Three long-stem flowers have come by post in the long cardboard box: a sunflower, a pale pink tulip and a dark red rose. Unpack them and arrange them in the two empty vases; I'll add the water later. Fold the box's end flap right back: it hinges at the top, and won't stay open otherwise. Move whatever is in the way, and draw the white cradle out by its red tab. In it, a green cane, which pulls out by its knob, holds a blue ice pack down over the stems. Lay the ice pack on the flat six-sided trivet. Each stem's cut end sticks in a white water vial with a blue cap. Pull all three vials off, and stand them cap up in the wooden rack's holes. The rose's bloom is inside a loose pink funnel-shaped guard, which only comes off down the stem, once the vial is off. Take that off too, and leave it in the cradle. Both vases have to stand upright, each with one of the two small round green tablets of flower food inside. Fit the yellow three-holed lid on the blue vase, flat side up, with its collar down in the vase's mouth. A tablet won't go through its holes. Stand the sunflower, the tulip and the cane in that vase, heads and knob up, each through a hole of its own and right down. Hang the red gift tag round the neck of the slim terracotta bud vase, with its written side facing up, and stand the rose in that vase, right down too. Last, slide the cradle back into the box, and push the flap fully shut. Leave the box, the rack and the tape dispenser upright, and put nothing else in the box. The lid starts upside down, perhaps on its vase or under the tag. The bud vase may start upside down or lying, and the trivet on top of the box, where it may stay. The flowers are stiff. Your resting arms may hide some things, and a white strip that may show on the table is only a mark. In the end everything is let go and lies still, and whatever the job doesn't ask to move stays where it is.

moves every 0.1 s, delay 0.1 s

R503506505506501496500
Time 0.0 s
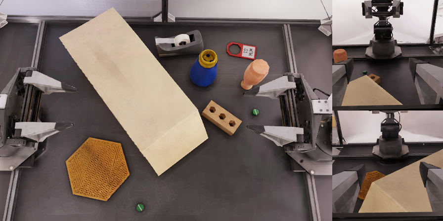C572 R541618288400497500500500600061 L458613289600493498498502400061

R506512509513503492500
R511521517522505485500
R514527521528506479500
R516529524530505475500
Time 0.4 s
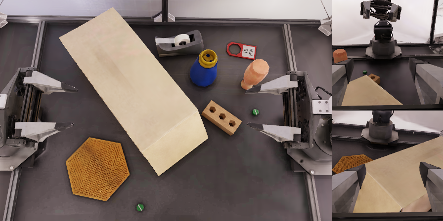C572 R544624291401510504503483598061 L458614289600493498498502400061

R516527525530505474500
R515522524529503473500
R515520524529502473500
R514519523528501472500
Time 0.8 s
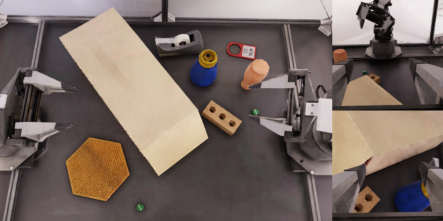C572 R551636300410540518495449586061 L458614289600493498498502400061

R513519521528500470500
R512517519527498469500
R511516519527497469500
R510514519526497470500
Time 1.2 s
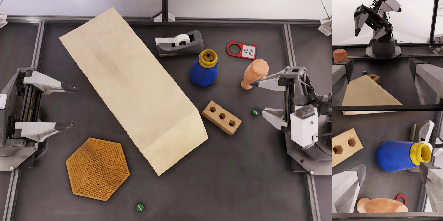C572 R557646308434566537466430563061 L458614289600493498498502400061

R510514518526496469500
R509512517526496469500
R508511517526496469500
R507510515526495469500
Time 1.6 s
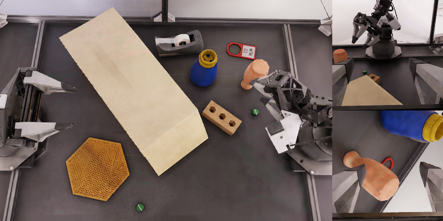C572 R562652313458573553439434543061 L458614289600493498498502400061

R507509514527495469500
R506508514527495469500
R506507514526494469500
R506506512526493469500
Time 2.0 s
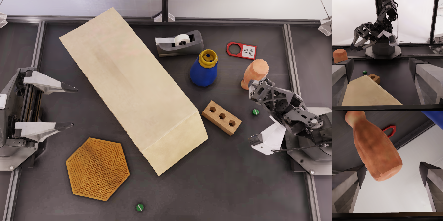C572 R565658318483566573414454522061 L458614289600493498498502400061

R505506511526493469500
R505505509523493472500
R506504509520494475500
R505502507515495482500
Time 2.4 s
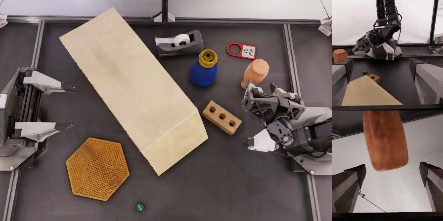C572 R567662321500545589401488506061 L458613289600493498498502400061

R504500505511496487500
R502498503507497492500
R501498501504498496500
R501497501502499498500
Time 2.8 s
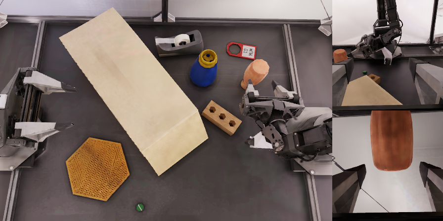C572 R568662322502539592400497503061 L458613289600493498498502400061

R501497501
R502497501
R501497501
R501497501
R502497501
R501497501
R501497501
R502497501
R501497501
R501497501
R501500509
R500504517
R501506524
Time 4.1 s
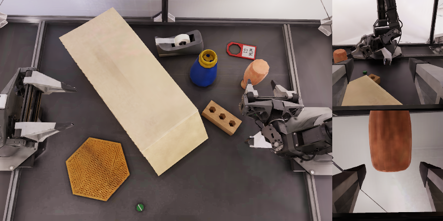C572 R567663324501538592400498502061 L458613289600493498498502400061

R502507525
R502506522
R503506520
R503504518
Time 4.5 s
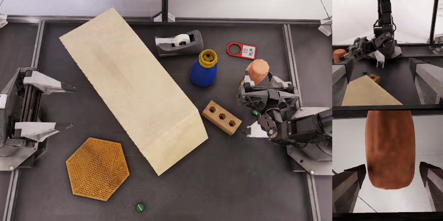C572 R567666331502538592400498503061 L458613289600493498498502400061

R503504517
R504502511
R504500506
R503498502
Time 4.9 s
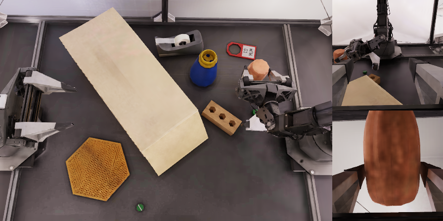C572 R567668336502538592400498503061 L458613289600493498498502400061

R503498501
R502498501
R500497501
R500497501
R501497501
R501497501
R501497501
R501497501
R500498500
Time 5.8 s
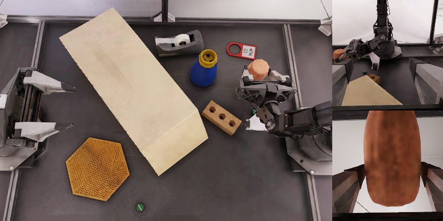C572 R568668336502538593400499502061 L458613289600493498498502400061

R500498500
hold
hold
R500499500501499500460
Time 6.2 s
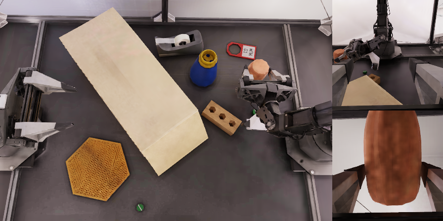C572 R568667336502537593400499503061 L458613289600493498498502400061

R500499500501499500460
R500500500500499500460
R500500500500500500460
R501500500500500500460
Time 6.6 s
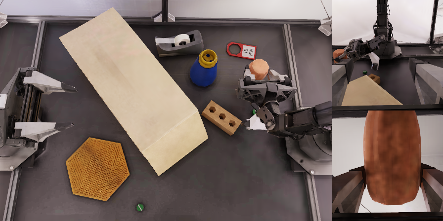C572 R567667336501537593400499502051 L458613289600493498498502400061

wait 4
R501487499
R501473499
R504470495504509509490
R505473492507518518490
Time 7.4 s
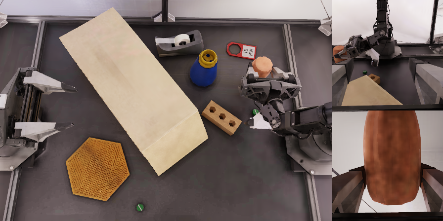C572 R569662336503536593400498504051 L458613289600493498498502400061

R504483488509522522490
R505491486510523523490
R506496486510523523490
R506496486510524523490
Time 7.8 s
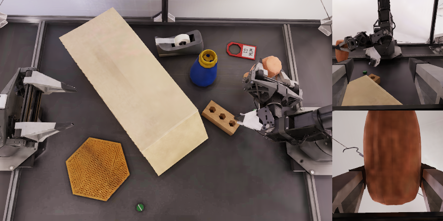C572 R573657333520528594408471528051 L458613289600493498498502400061

R506497486509524522490
R506497485509524523490
R506498485510524523490
R506498485510524523490
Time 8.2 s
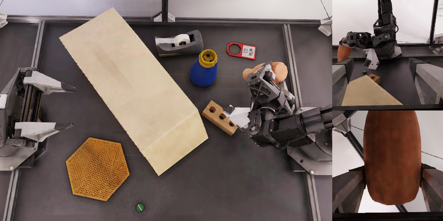C572 R577655328543525587436440549051 L458613289600493498498502400061

R506498486510525523490
R506499487509525524490
R506500489509525524490
R504501489510525524490
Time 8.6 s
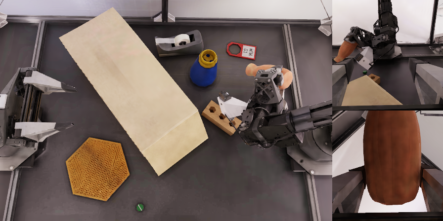C572 R581655323559530575472421554051 L458613289600493498498502400061

R502503491510526524490
R499504492509526524490
R497506494509525524490
R495507495510525524490
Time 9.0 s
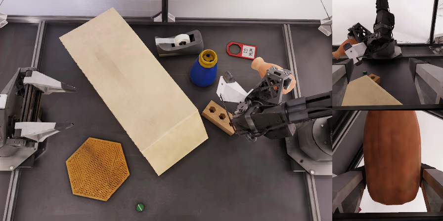C572 R583656320571540558512412546051 L458613289600493498498502400061

R492508497510525524490
R491510499510525525490
R489512501510525525490
R487512502510525525490
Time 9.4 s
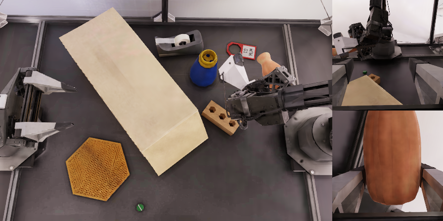C572 R582660318574553542547415525051 L458613289600493498498502400061

R483513504510525526490
R481514506510525526490
R481515507510525526490
R480515508511525526490
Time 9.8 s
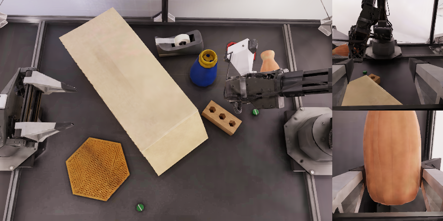C572 R578666319567568528572431496051 L458614289600493498498502400061

R479514508511525527490
R478513508511524527490
R478513509511524527490
R479514509510524526490
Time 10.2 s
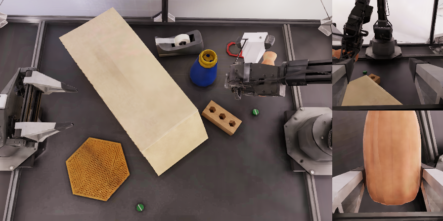C572 R572673321552583520583457463051 L458614289600493498498502400061

R481514508510525526490
R482515508510525525490
R483522507509522523490
R484529507509520522490
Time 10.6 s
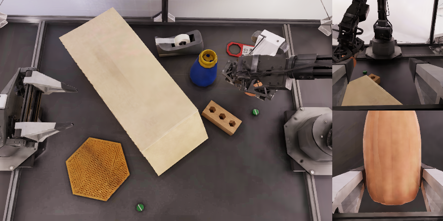C572 R566680324533593519575487435051 L458614289600493498498502400061

R490530505505512514490
R494529504503506507490
R497518502501502503490
R498508501
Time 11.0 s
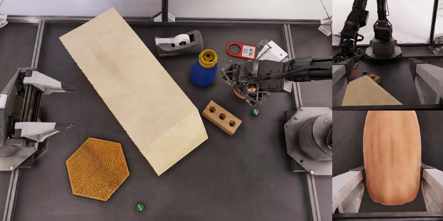C572 R564689325523595520568499427051 L458614289600493498498502400061

R498503502
R498501502
R499501501
R498501501
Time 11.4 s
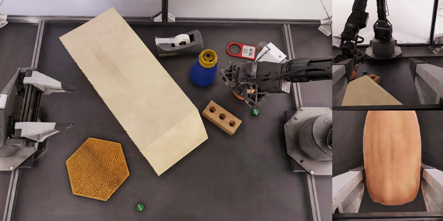C572 R564690325523595520568499427051 L458614289600493498498502400061

R498501501
R498501501
R499500501
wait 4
R499500501500500500514
R499500501500500500510
R499500501500500500508
hold
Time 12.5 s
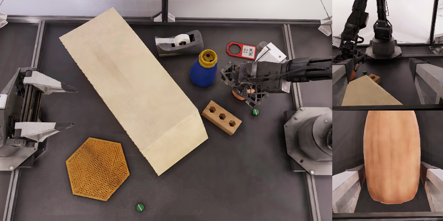C572 R564690325523595520568499426059 L458614289600493498498502400061

hold
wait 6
R496488498
R493477495
R495463498497499505500
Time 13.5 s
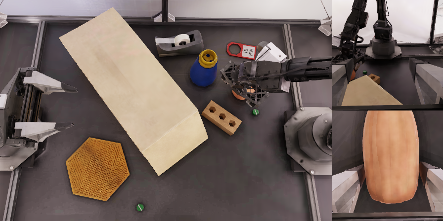C572 R564688325524595520567498425060 L458614289600493498498502400061

R498456500493499510500
R513469515485500518500
R527487529479502524500
R537499537476504527500
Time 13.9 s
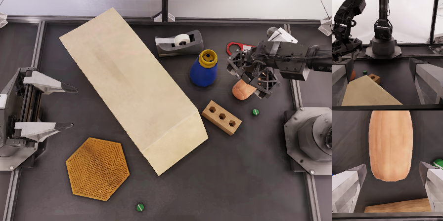C572 R565677327510599507570498429060 L458614289600493498498502400061

R539504536474505528500
R534505531476505526500
R529504529478505524500
R518501522484503518500
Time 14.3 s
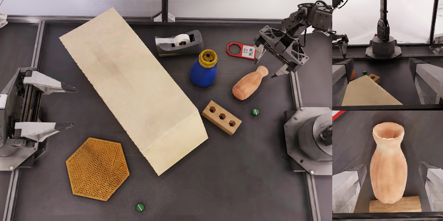C572 R580678339479595478569499428060 L458614289600493498498502400061

R512499517489502514500
R503499510494501508500
R499499505498500504500
R497498502
